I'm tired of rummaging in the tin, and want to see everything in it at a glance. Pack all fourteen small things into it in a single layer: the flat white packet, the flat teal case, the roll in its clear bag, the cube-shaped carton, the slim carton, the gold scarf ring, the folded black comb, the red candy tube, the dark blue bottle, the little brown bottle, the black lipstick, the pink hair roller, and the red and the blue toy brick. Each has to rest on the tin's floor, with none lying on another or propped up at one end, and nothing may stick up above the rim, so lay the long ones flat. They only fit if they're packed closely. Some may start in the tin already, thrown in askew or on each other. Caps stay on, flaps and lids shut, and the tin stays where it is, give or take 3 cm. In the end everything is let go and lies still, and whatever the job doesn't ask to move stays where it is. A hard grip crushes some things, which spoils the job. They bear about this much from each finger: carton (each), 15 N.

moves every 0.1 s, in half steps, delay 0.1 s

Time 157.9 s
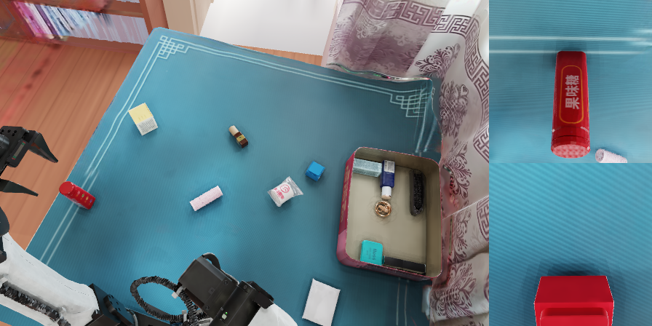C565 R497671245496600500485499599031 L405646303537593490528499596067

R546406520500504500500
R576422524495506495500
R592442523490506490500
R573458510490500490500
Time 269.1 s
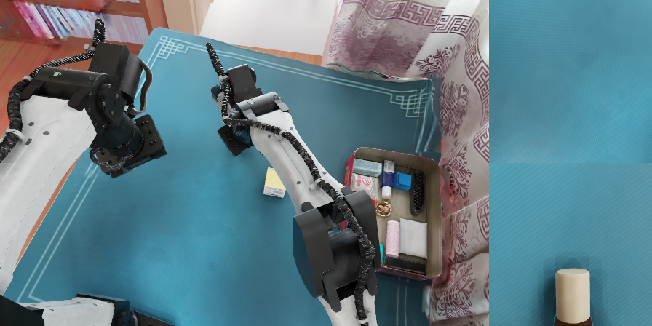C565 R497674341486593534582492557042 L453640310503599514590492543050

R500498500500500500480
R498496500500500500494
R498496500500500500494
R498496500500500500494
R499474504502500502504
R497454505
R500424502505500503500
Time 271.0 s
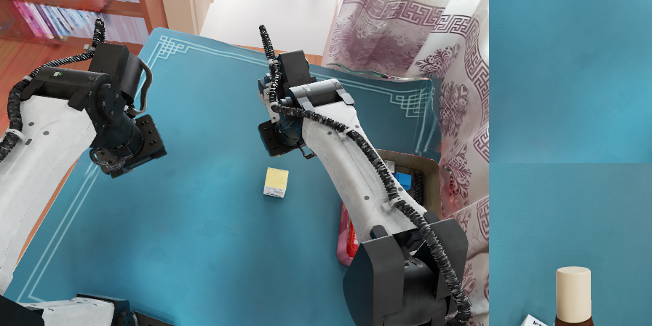C565 R520655328492596528592496539019 L453640310503599514590492543050

R588440483517524505500
R562442494519518503500
R562446492517518503500
R565448488517520503500
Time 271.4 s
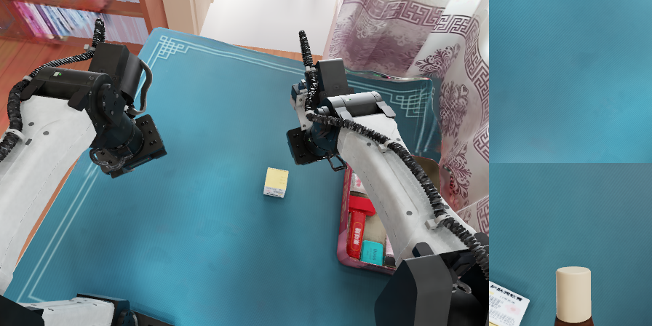C565 R532654323495596528596497529019 L453640310503599514590492543050

R581450478515522503500
R569448487517518503500
R570446491519520503500
R568450485519520503500
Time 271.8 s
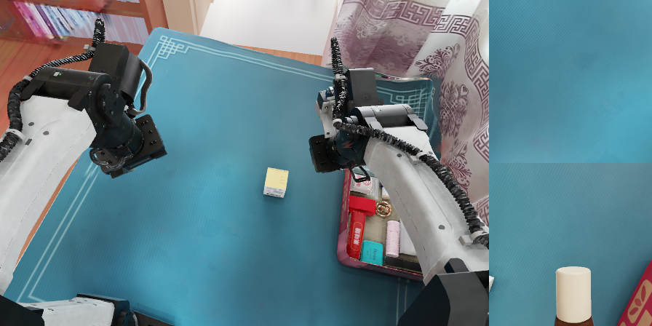C565 R543654318497596528598497519019 L453640310503599514590492543050

R577454477516522501500
R561452486516516501500
R565452490516518501500
R568454485516518501500
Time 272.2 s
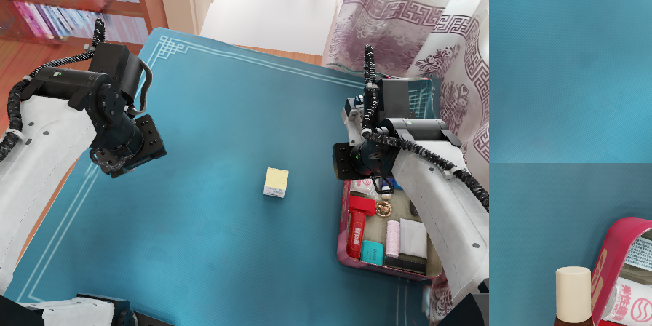C565 R553653313500596529600498509019 L453640310503599514590492543050

R579458475516520501500
R564456484516516501500
R564456486518516501500
R564458486518516501500
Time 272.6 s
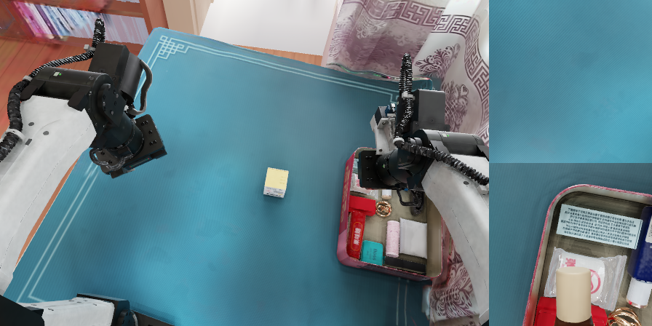C565 R564653309503596529600498498019 L453640310503599514590492543050

R575464476516518501500
R560462484516514499500
R555462490518512499500
R546464493518508499500
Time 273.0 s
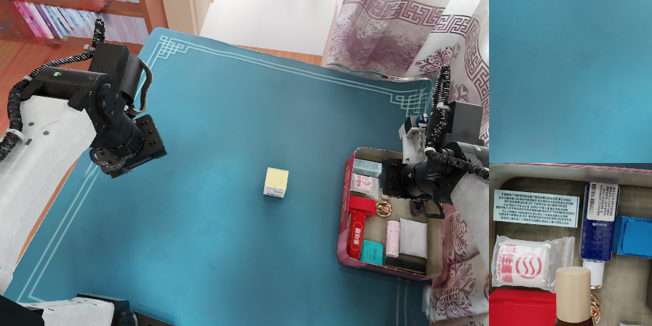C565 R575654304506596529599498486019 L453640310503599514590492543050

R545466491518508499500
R545466491518508499500
R538464497518504497500
R526466499516502497500
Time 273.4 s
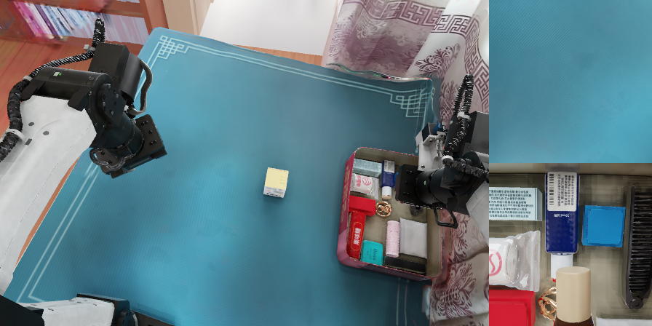C565 R581655301507595529598499481019 L453640310503599514590492543050

R519466503516500497500
R516470501516498497500
R516470499514498497500
R518470499514498497500
